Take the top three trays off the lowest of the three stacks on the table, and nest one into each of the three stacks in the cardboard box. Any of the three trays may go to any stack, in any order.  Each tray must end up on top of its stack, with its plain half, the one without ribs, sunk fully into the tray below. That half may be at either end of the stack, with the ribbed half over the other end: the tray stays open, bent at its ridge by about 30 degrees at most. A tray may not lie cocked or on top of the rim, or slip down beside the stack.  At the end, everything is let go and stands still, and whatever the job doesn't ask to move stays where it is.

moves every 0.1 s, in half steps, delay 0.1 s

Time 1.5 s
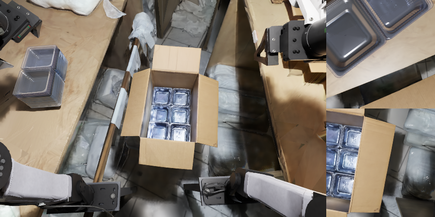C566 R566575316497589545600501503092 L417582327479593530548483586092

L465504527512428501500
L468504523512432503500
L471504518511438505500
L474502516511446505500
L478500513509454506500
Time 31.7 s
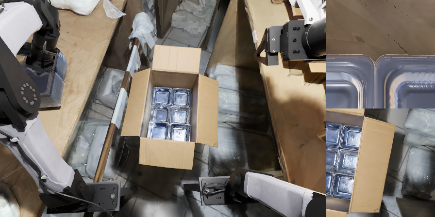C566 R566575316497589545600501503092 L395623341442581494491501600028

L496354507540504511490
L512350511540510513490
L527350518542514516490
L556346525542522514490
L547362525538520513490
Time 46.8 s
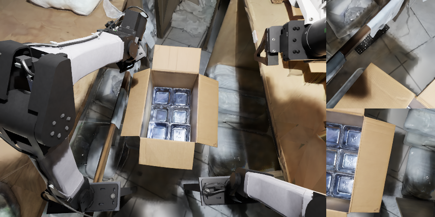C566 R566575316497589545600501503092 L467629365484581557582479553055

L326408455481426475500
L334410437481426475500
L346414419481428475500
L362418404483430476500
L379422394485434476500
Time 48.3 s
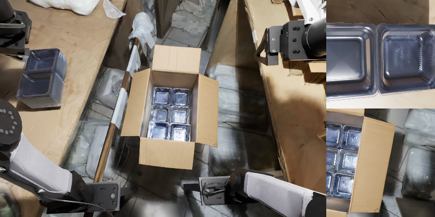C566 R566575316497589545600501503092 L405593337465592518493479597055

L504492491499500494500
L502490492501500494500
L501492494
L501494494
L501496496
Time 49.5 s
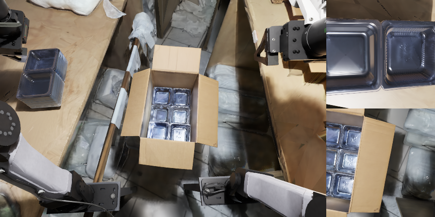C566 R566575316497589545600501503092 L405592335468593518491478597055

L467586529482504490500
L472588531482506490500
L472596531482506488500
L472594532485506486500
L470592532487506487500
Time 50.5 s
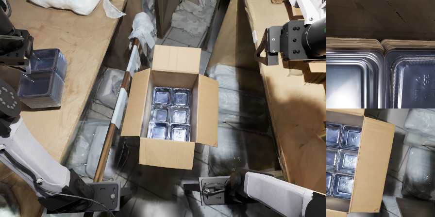C566 R566575316497589545600501503092 L395612339479598505489493599055

L492570517489504493500
L495564513491504496500
L495562511491502496500
L496558509491502496500
L499562506489502495500
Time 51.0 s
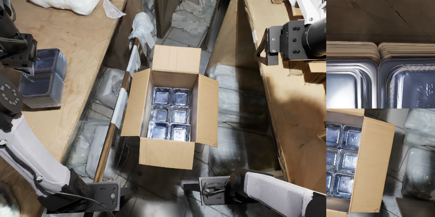C566 R566575316497589545600501503092 L394617341480598503490495599055

L499568504487502495500
L499568504487502495500
L498568501487502495500
L500564502487502495500
L500560500489502495500
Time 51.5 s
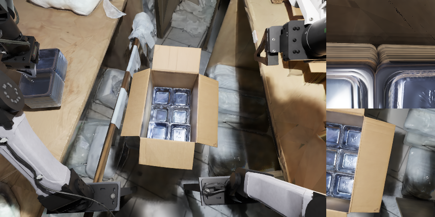C566 R566575316497589545600501503092 L394620341481598501490497599055

L500554500489502495500
L500552498489502495500
L500552498489502495500
L500552498489502495500
L500546498491502496500
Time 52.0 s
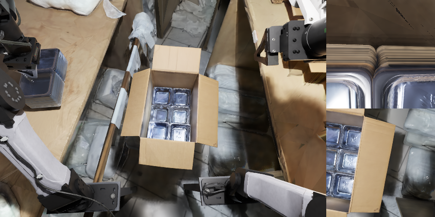C566 R566575316497589545600501503092 L394622342482598500490498599055

L501530496495502497500
L500512498
hold
hold
L500502498500500500460
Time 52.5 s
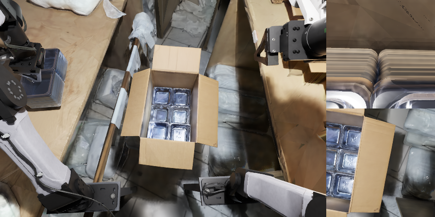C566 R566575316497589545600501503092 L394627341483598497491502600055

L500502498500500500460
L503502495498500500463
L503508497497500497472
L503508497497498497472
L503508497497498497472
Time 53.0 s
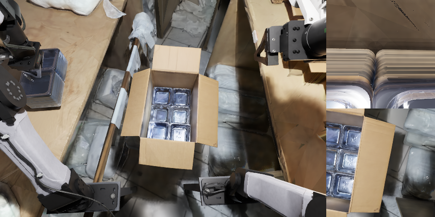C566 R566575316497589545600501503092 L394626342482598498491500600028

L503508497
L503508497
L503508497
L503508497
L503508497
L503508497
L503508497
L503508497
L503508497
L503508497
L503508497
L502492499500500500490
L500476500506500501490
L500448502513498505490
L499420504521500509490
L501384504530500511490
L503350505538500515490
L521336509541504518490
L536338512541510518490
L563354521538516515490
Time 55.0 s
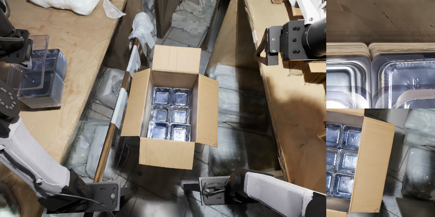C566 R566575316497589545600501503092 L394611342478597512492486599028

L588368529534524512490
L573398523526518510490
L542420514521510507490
L514436503517502506490
L504442501515500506490
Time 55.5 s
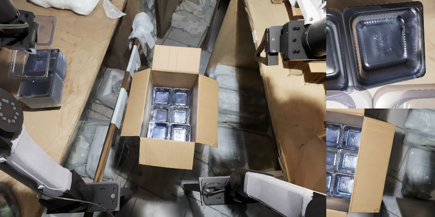C566 R566575316497589545600501503092 L406599345476594524503476597028

L504442501515500506490
L504442501515500506490
L504446499515500506490
L503460497509500504490
L500482498
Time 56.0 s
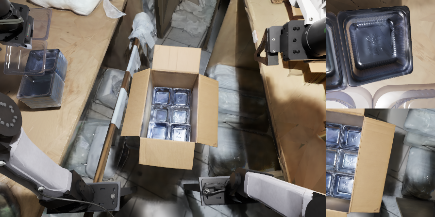C566 R566575316497589545600501503092 L406593345475592530504470595028

hold
L500514500
L500514502
L500514502
L500514502
L500514502
L500514502
L500512502
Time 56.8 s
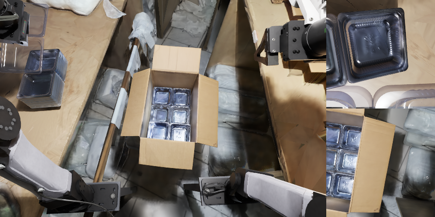C566 R566575316497589545600501503092 L406590345474591531504469595028

L500512502
L498512501
L498508500
L500504500
hold
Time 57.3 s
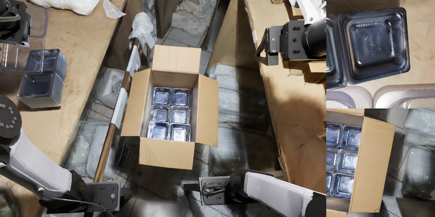C566 R566575316497589545600501503092 L406592345474592530504470595028

L509508504500504500490
L537522517496516499490
L581544533494534501490
L630562551492556500490
L675586559489576502490
L709600553488590499490
L738614535488602499490
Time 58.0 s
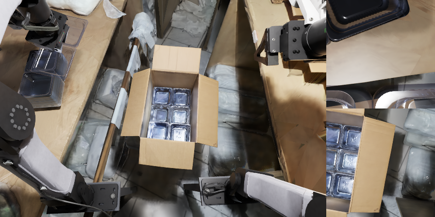C566 R566575316497589545600501503092 L429603349481595527532480593028

L757622506486610497490
L763626473488616497490
L756624442489616495490
L735618415489612495490
L708608400491606494490
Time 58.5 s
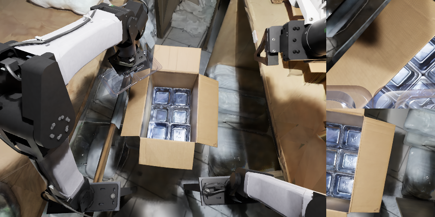C566 R566575316497589545600501503092 L479630341496598519587494550028

L675596393491596494490
L639580399492582492490
L605560418494566492490
L570538446496546491490
L540520477498526489490
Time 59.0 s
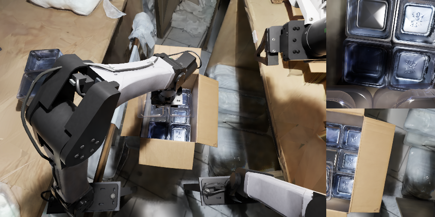C566 R566575316497589545600501503092 L508647318502599511600499496028

L522508495498512489490
L513504499498506491490
L511504498496504491490
L509504498496504493490
L509504498496504493490
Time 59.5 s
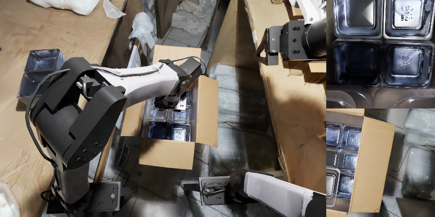C566 R566575316497589545600501503092 L511649317504599512599497489028

L507504496496504493490
L505504497
hold
hold
hold
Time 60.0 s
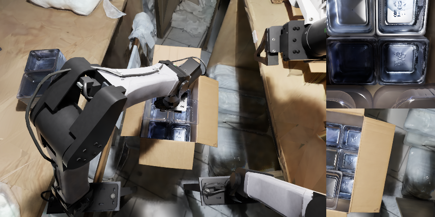C566 R566575316497589545600501503092 L512649316507599510599494487028

L497498503
L497498503
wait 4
L500516498
L501534494
L503562488
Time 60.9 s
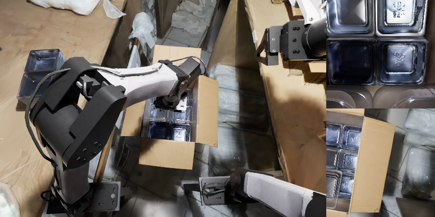C566 R566575316497589545600501503092 L512650316508599510599493487028

L504584484
L507568487
L514566491
L520566492505498495490
L521566490505498495490
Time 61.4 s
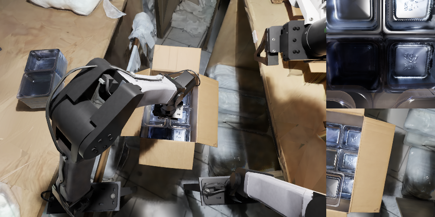C566 R566575316497589545600501503092 L510664314506600508599495487028

L518578486
L517580488
L518556494505498497490
L516558493505500497490
L515560495507500497490
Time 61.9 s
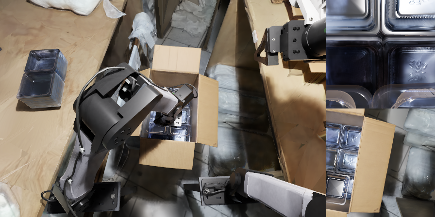C566 R566575316497589545600501503092 L511678311506600507599495487028

L513568495505498497490
L508570492
L507558496
L511548498505498497490
L512544501505500497490
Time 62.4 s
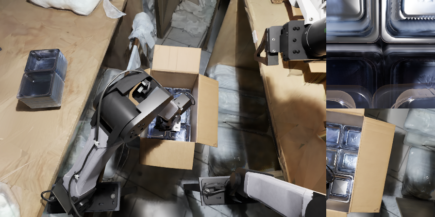C566 R566575316497589545600501503092 L511691311506600507599495487028

L512546501
L512544501
L516536504
L521526509507500497490
L521518509507498497490
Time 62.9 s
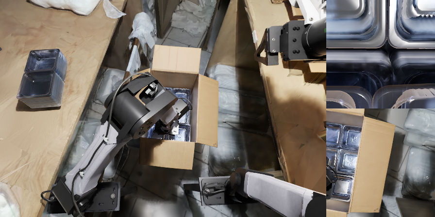C566 R566575316497589545600501503092 L510699309506600507599495487028

L519522508507498497490
L517516506
L515516508
L513518505
L511518507
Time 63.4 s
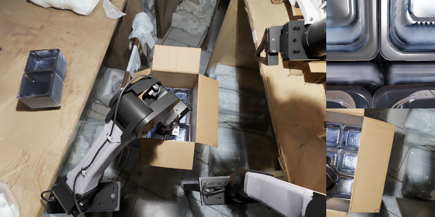C566 R566575316497589545600501503092 L511703310508599508599493487028

L507518504
L507516504
L505512503
L506510501
L504510501
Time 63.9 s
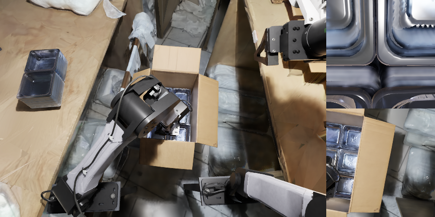C566 R566575316497589545600501503092 L512704310509599509599493487028

L504510501
L504508501
L502508499
L501506496
L501506496
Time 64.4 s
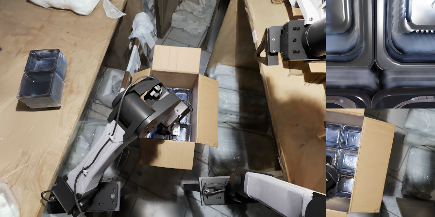C566 R566575316497589545600501503092 L512705311508599510599493488028

L501506496
L501506496
L501506496
L501506496
L501506496
L501506496
L501506496
L501510496500500502529
L500514498500500502529
L500518498500500502525
L502512499
L502512499
L502512499
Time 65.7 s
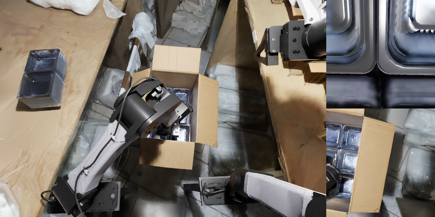C566 R566575316497589545600501503092 L512706311507599509599494488055

L502512499
L502512499
L503492503503500497500
L507472506505500495500
L507438512511500490500
L509404516513498487500
L513368524516498483500
L525342541519498480500
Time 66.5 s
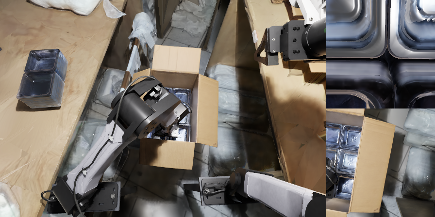C566 R566575316497589545600501503092 L511702309508599510599494488055

L527330543519498480500
L515330534514498485500
L500334518510498492500
L487336511507498496500
L481336510506498499500
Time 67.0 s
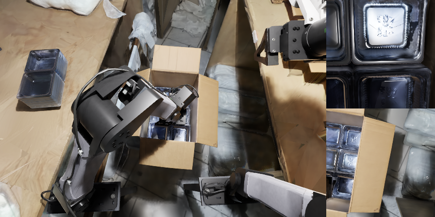C566 R566575316497589545600501503092 L518674317520595522598483487055

L478334513509498504500
L482330523513498507500
L485324529518498510500
L481320528521500515500
L474320523522500520500
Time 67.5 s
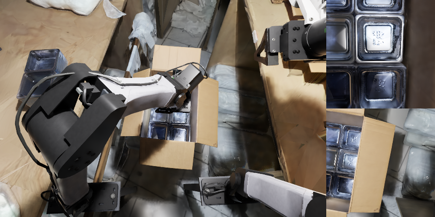C566 R566575316497589545600501503092 L518647321518594528598485488055

L462320514521498523500
L458320503521500525500
L459366492516500520500
L462410487511502515500
L465448484506502510500
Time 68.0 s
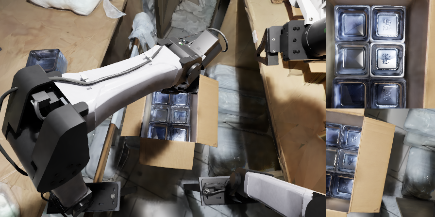C566 R566575316497589545600501503092 L517622326509592539599496489055

L474460488505502505500
L483456492506502501500
L487456495506504499500
L491456496507504497500
L494464499507502497500
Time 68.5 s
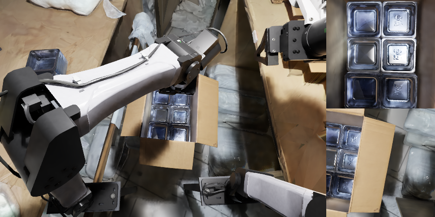C566 R566575316497589545600501503092 L514620324504592538599500488055

L498478501
L500496502
L503502503
L503502503
L503502503
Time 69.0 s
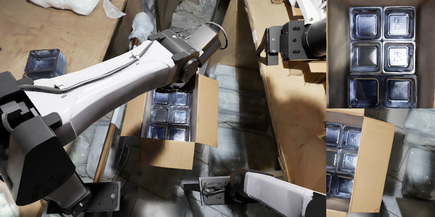C566 R566575316497589545600501503092 L513616324505591540599500487055

L504504501
L502506500
L502506500
L502506500
L502506500
L502506500
L502506500
L502506500
L502506500
L502506500
L502506500
L502506500
L502504500
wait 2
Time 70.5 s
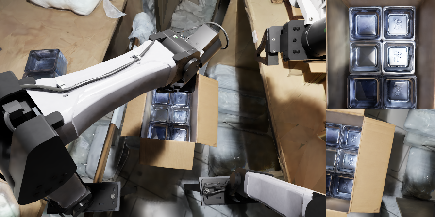C566 R566575316497589545600501503092 L513616324505591540599500487055

hold
hold
hold
hold
hold
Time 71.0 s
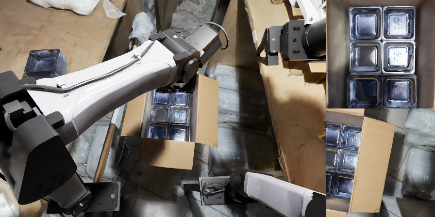C566 R566575316497589545600501503092 L513616324505591540599500487055

done
